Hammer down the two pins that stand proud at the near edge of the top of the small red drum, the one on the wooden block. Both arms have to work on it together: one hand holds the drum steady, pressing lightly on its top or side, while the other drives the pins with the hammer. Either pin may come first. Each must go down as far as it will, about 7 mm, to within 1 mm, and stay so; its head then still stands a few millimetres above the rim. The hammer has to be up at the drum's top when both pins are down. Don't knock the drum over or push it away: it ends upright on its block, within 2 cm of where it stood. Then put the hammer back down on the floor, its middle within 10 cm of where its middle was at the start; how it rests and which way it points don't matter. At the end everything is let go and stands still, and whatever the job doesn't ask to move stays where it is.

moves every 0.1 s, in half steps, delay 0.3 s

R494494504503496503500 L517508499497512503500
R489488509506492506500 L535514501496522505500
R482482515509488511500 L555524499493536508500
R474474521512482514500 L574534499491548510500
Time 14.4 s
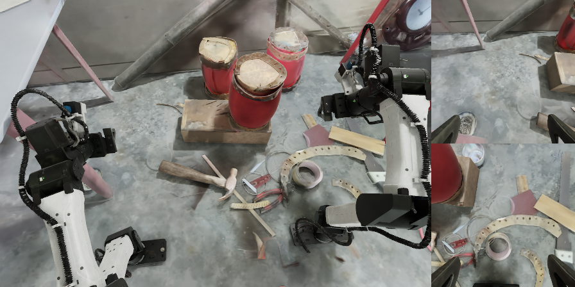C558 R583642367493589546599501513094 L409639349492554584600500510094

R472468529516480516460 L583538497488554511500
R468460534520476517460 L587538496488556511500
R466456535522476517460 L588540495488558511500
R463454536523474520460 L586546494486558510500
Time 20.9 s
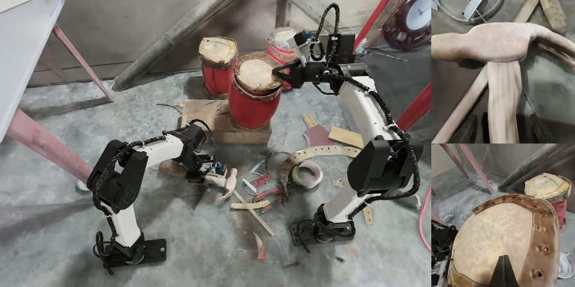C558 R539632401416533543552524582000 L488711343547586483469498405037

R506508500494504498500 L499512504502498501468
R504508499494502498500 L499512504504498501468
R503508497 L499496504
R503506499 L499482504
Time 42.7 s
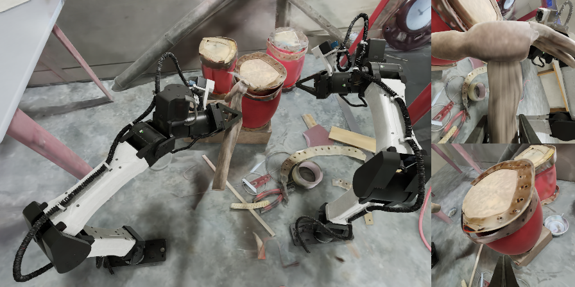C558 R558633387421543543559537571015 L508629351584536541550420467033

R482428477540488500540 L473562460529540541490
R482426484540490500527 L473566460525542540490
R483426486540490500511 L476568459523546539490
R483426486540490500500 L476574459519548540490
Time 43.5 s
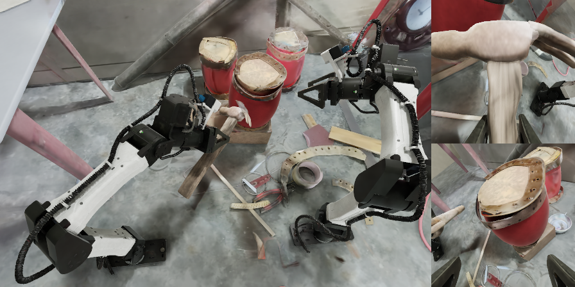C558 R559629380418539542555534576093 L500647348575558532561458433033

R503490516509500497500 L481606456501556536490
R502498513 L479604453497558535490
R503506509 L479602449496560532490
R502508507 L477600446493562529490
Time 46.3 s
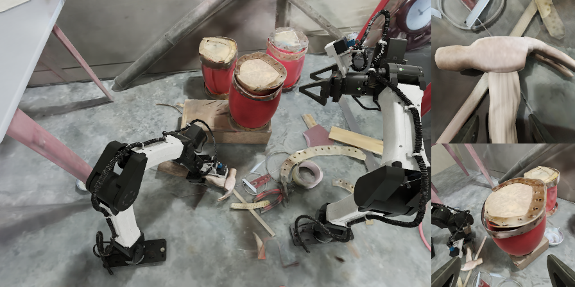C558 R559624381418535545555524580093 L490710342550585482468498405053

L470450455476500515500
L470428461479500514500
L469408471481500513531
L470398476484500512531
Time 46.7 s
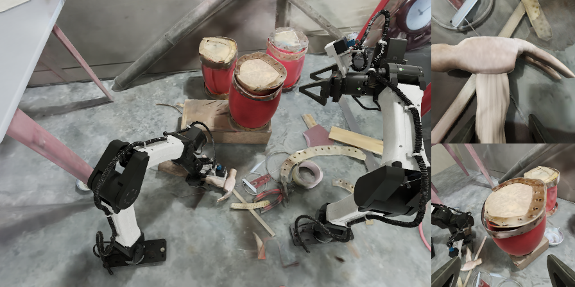C558 R559624381418535545555524580093 L488710338549584475468491406053

L474414475486500510515
L473424472486500510500
L472434470486500510500
L473432474489500509500
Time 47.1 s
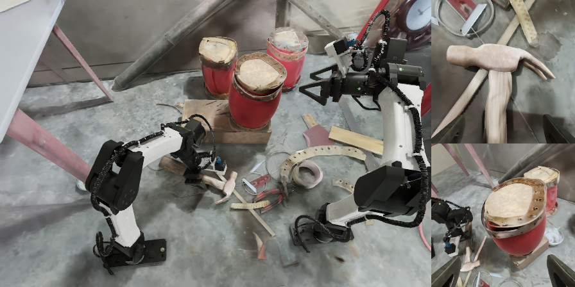C558 R559624381418535545555524580093 L488700340548584474468489406084

L476436478489500509500
L477440474489500509500
L477444474489500507500
L475450473489500509500
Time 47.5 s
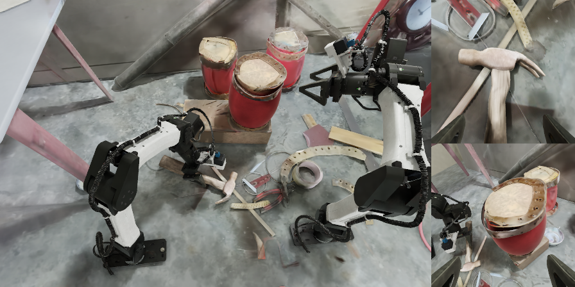C558 R559624381418535545555525580093 L487695341547584472468487406084

L477450474491500508500
L479450474491500508500
L479452474491502508500
L479456472491500508500
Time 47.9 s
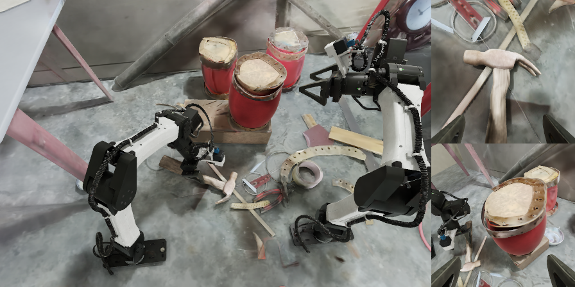C558 R559624381418535545555525580093 L486691342547584472468486406084

L479462472491500508500
L479468468489500509500
L480468470489500509500
L480468470491500508500
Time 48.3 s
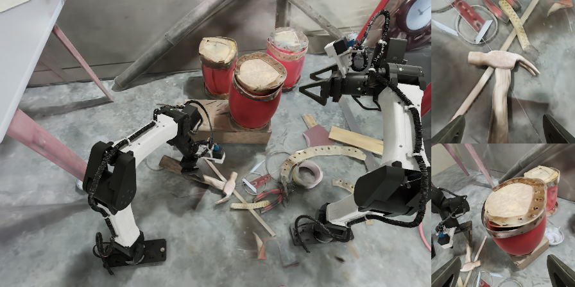C558 R559624381418535545555525580093 L486689343547584472468487406084

L481470473491500508500
L482474471491500508500
L483478476491500508500
L486488479494500506500
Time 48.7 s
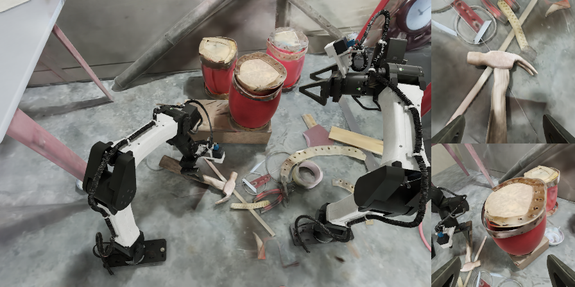C558 R559624381418535545555525580093 L486688342547584471468486406084

L487496483494500506500
L491502489496500505500
L494506494
L494506498
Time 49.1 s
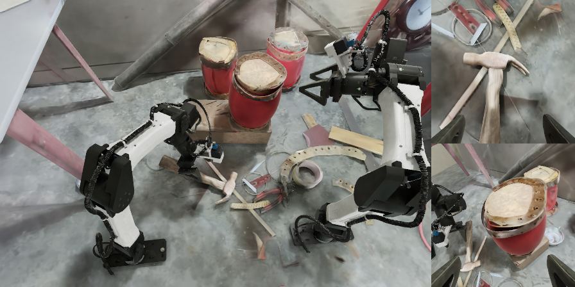C558 R559624381418535545555525580093 L484684340546584470468483407084

L496506499
L498506499
L498504499
L498504499
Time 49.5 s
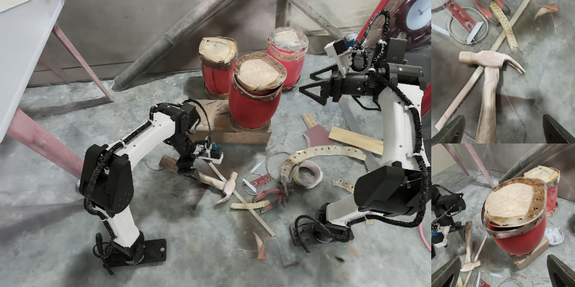C558 R559624381418535545555525580093 L484684339545584469469482407084

L499504497
L501504498
hold
hold
hold
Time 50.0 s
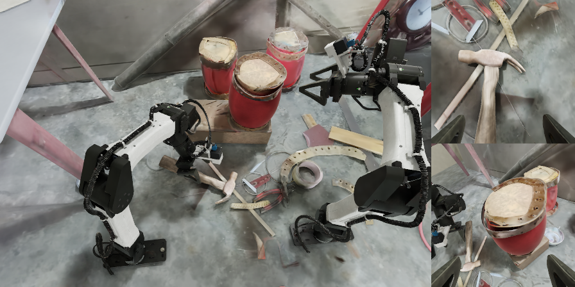C558 R559624381418535545555525580093 L483685339544584469469482407084

hold
hold
hold
hold
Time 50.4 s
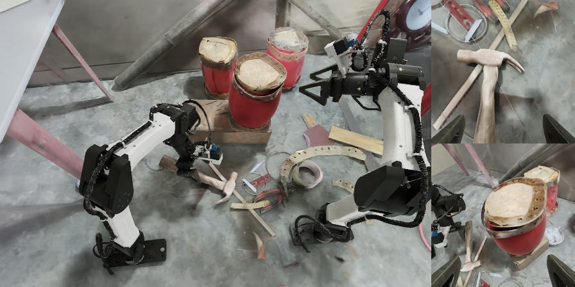C558 R559624381418535545555525580093 L483685339544584469469482407084

hold
hold
hold
hold
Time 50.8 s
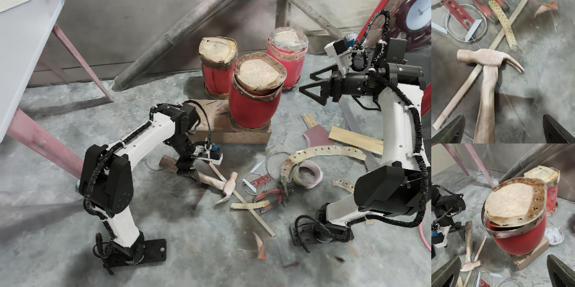C558 R559624381418535545555525580093 L483685339544584469469482407084

hold
hold
hold
hold
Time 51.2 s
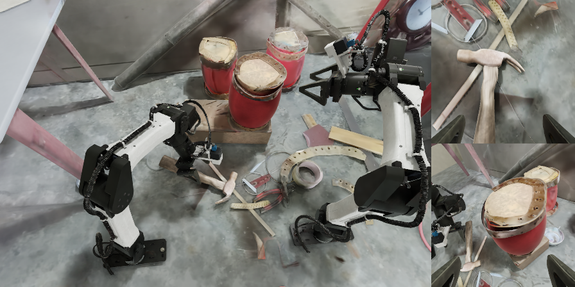C558 R559624381418535545555525580093 L483685339544584469469482407084

done
